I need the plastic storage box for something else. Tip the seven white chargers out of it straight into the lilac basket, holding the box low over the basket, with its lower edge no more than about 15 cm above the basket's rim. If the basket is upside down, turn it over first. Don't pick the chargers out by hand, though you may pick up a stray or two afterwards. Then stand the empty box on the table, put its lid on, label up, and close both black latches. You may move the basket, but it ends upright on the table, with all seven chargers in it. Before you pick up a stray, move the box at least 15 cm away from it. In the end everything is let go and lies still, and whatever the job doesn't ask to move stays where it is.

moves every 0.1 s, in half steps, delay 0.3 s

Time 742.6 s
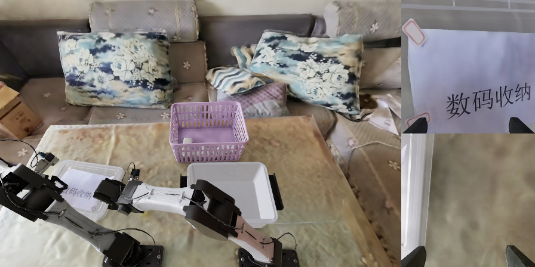C551 R435697321466588534593537499078 L366693334542586528590463477078

R491480521 L420516530513488516500
R489476522503500505500 L427516529512488514500
R490476528 L450532521512490505500
R491476534 L471550514511492499500
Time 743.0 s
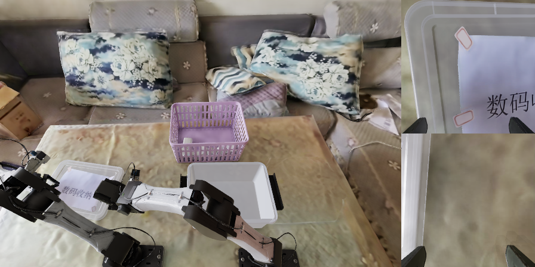C551 R435698321466588534593536499078 L352695339533588535594473477078

R492476536 L497548506507498492500
R492476536504498503500 L516538500503502485500
R492478532 L529524498499504482500
R492476532 L531512499500506487500
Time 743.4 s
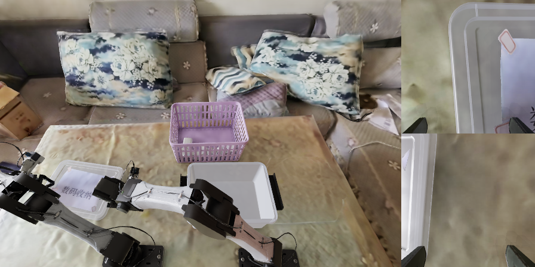C551 R434697323466587534593537499078 L344701342528587541596479479078

R494480526 L539512497494506489500
R494480522 L548512497492506489500
R495484516 L567512489486506487500
R493484513 L580510488480506488500
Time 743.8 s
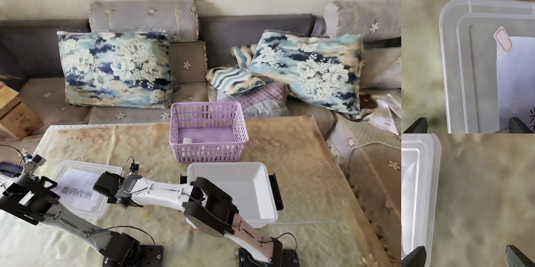C551 R434695326466587535593537500078 L346702341534584543594474478078

R493484513 L586510487478506489500
R495484512 L581510490476506490500
R495484512 L569510489477506492500
R495484512 L550510491479504495500
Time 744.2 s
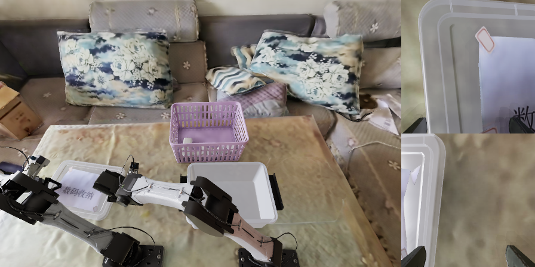C551 R434695327466587536593537500078 L353702340538583542592469477078

R495484512 L544510489479504495500
R495484512 L543510488481502494500
R495484512 L544512489481504494500
R497488511 L544510489482504496500
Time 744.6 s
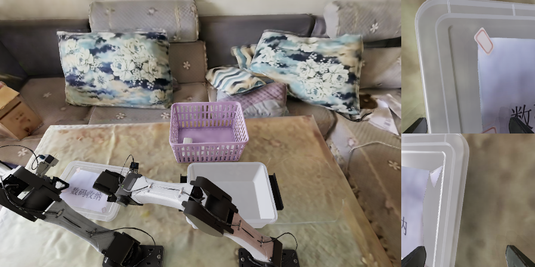C551 R433695327466587536593537500078 L361701340541583537591466476078

R498492505 L543510490482504496500
L543510488482502496500
R496496497 L542510489482502496500
R496496497 L537510489482502496500
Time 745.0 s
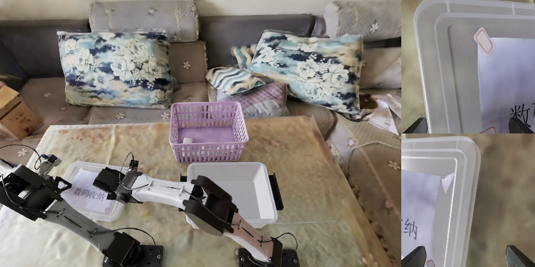C551 R433694329465587536593537500078 L364701339543583535590464476078

R496496497 L529510491485502497500
R498498496 L527512490485502497500
R498498496 L527510490486502499500
R498498496 L527510490486502499500
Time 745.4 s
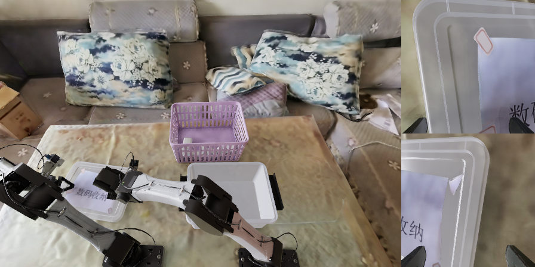C551 R433694329465587536593537500078 L366701339544583534590463476078

R498498496 L527510490485502497500
R498498496 L525510491485504497500
R498498496 L525510491485504497500
L525510491486504499500
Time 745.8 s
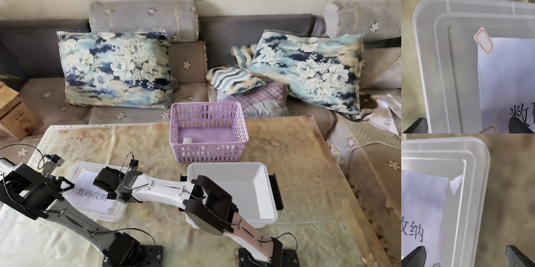C551 R433694329465587536593537500078 L367701339543584534590463476078

L525510491486504499500
L525510491485504497500
L525510491485504497500
L525510491486504499500
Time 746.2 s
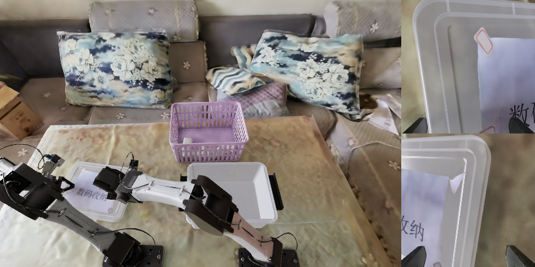C551 R433694329465587535593537500078 L367701339543584534590463477078

L525510491486504499500
R492512502492500502500 L523512492483500498500
R485526506484500504500 L522512495477498496500
R480542509475498504500 L522512495474496498500
R481556508471500502500 L518514495472496499500
R479556503470498503500 L514514497474494498500
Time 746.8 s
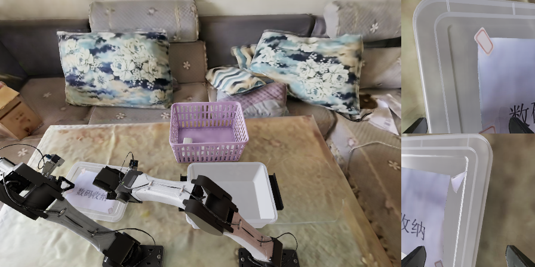C551 R433693329464587535593538501078 L367701339543584534590463477078

R474550498471498505500 L514516497474494498500
R468530495478500505500 L511516496478494498500
R463522495486500503500 L511516494483496498500
R461522496489502501500 L513516495487498498500
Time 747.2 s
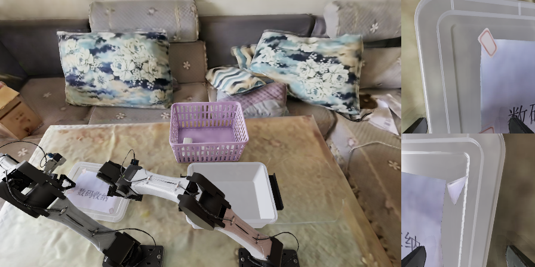C551 R429701331463590522592539496078 L368701339543586528590461482078

R460522497493502499500 L515518494487500498500
R450516504498502508500 L537514496487500498500
R444512510501502515500 L562512496486500496500
R458472498502498517500 L576474481486500492500
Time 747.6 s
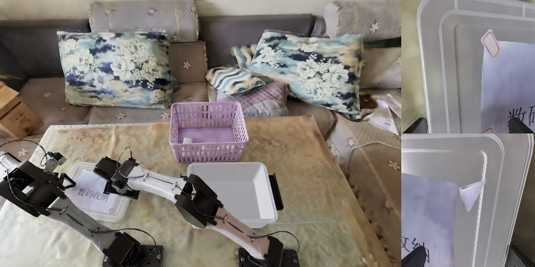C551 R425701332464592517592538494078 L367701340542587526591461485078

R468432483502496517500 L589434467485500485500
R482390471502496520500 L601394463489498481500
R480348463503492526500 L603368467499498485500
R467354461505492529500 L586402483501498486500
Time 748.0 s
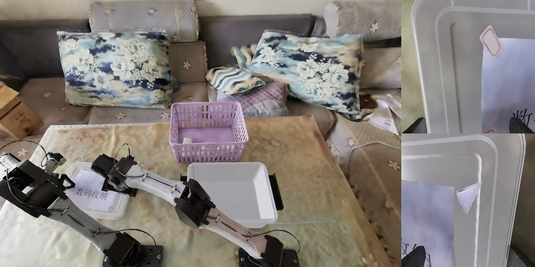C551 R424701335466593517593535492079 L367701338536590525593467487079

R454354466506492536500 L569448497501500486500
R474338462505490534500 L587450492502498487500
R474354462505490534500 L585460493501498486500
R465360465506490536500 L576460497503498485500
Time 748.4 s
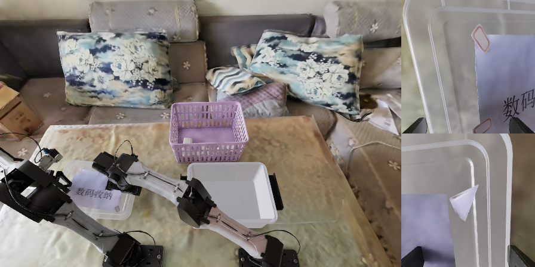C551 R430697334472595516595529491080 L373685332535591524594467489079

R482342462505490534500 L592442493505496488500
R516342455503490530500 L628432485504494486500
R506358456501490531500 L619436492507496487500
R516346455503488535500 L628426496509496491500
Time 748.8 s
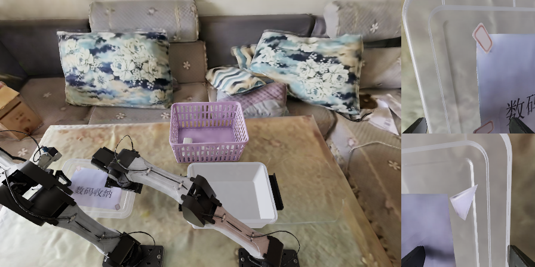C551 R433688333472595517595530492080 L377680330532591525595469490079

R523370455501488531500 L634446500508498486500
R536390453499488528500 L648452499508498485500
R533398457500488530500 L644452501510498485500
R507416458497488529500 L619464506509498484500
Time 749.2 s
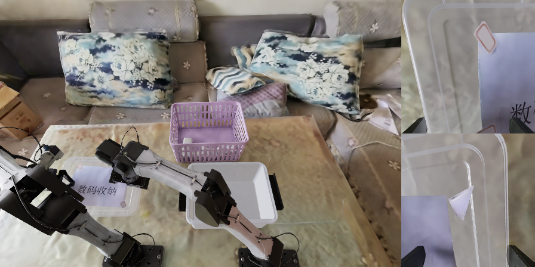C551 R443675331472594518595530492080 L386670327527592528596474493079

R508424457497486529500 L619470506510498481500
R521434455496486525500 L630474504509498479500
R536434453496486525500 L645468503512498480500
R513436457495486528500 L622468506512498480500
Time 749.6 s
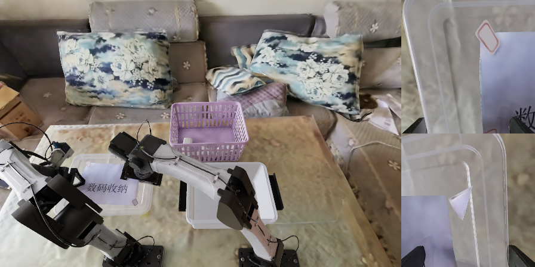C551 R455666331470593520595531493080 L398664325523593530597477495079

R513438457495484528500 L623472504511498478500
R522448456494484526500 L630480504510500476500
R537452455493484524500 L644478501510500476500
R515452456494484526500 L621478500511498478500
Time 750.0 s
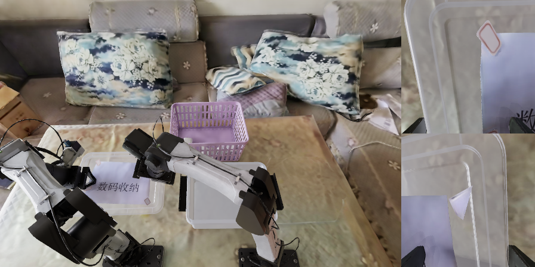C551 R465662330471593521595531494080 L408661324521593531598479496079

R513456457492484527500 L620482498509498475500
R523464454491484525500 L628488496506500469500
R537466455490484524500 L643486495505502468500
R514464458491482525500 L620484494507500471500
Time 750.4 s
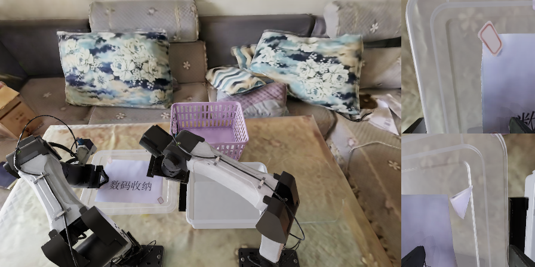C551 R478657329470593522595532494080 L421658325520592533598480496079

R514468458491482525500 L621486491503502469500
R522476456490480524500 L627490490499504464500
R537478455489480522500 L642490489497506461500
R513476457490480524500 L619490488498504462500
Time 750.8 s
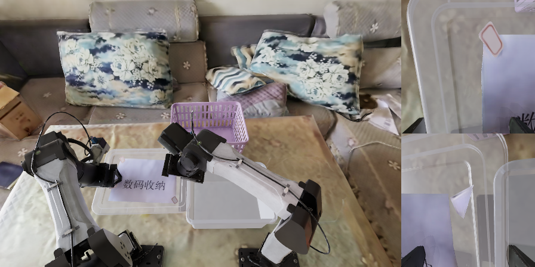C551 R489655329470593523595532494080 L432656325522592533598478496079

R512478459491480525500 L618490486497500465500
R521486459490480524500 L627490486498502467500
R536488458488480525500 L640488485498502467500
R509484459489478526500 L617488484500500466500
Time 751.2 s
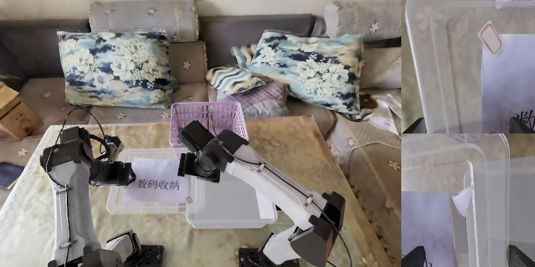C551 R501653328470593523595531495080 L444655325526592529596474494079

R508486459489478526500 L614492483498496467500
R515492460489478526500 L618494483499498469500
R528494460489478526500 L633492480498498467500
R504490461490476528500 L608492477496496468500
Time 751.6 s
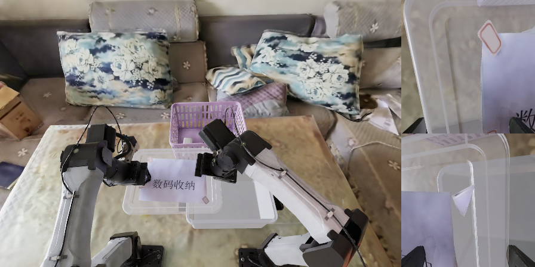C551 R514653327471593523595531494080 L456655325527592528596473494079

R500494463490474528500 L604494478495496471500
R508500464488474529500 L611496478496498472500
R523502462489476531500 L625496478496500472500
R497496465492474532500 L599498478493498474500
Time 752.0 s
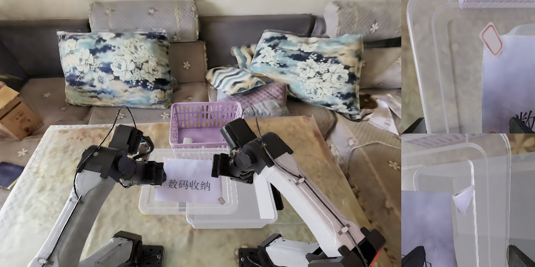C551 R526653327473593523596529494080 L469655325528591530596472494079

R494496469495472532500 L596506480491498475500
R502502470493472533500 L602506483492498477500
R518506470493474533500 L618508483493500479500
R492502473499474535500 L591504482494498481500
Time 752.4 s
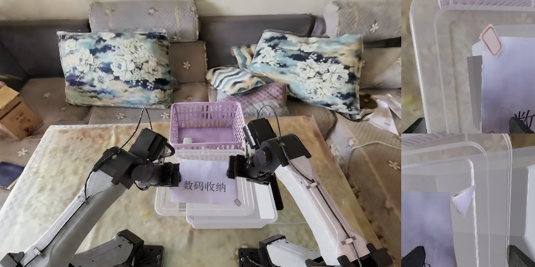C551 R538654326475594521596527494080 L481655325530590532595470495079

R483508477501472536500 L584506486497496481500
R480512477501474536500 L580506488500496479500
R484516479500476534500 L583512489498498480500
R473512480501476536500 L574514485495500482500
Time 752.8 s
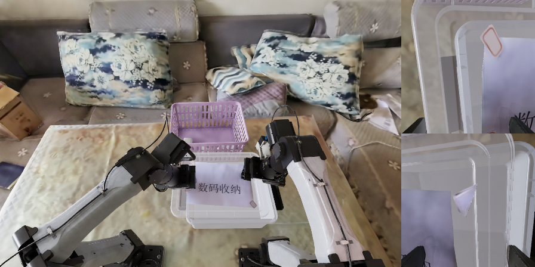C551 R550656325475595518596526495080 L493658324530590530595469496079

R465510482501478536500 L565510485496500484500
R455506484501480536500 L555504484498502483500
R453504485500482537500 L536502483498502483500
R451504486500484537500 L525500484499504485500
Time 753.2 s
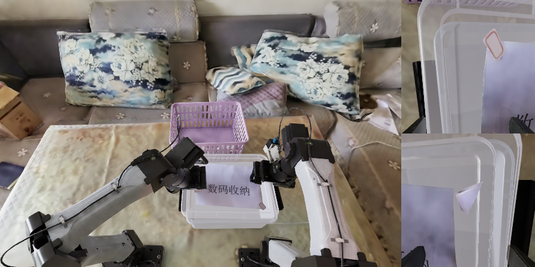C551 R558660325475595517597526498080 L501661325531590532595468498079

R455504488500488537500 L518500483499504485500
R459506488498490533500 L514498483500506484500
R463506491498490530500 L509496484500504484500
R467508490499492528500 L503492485500504484500
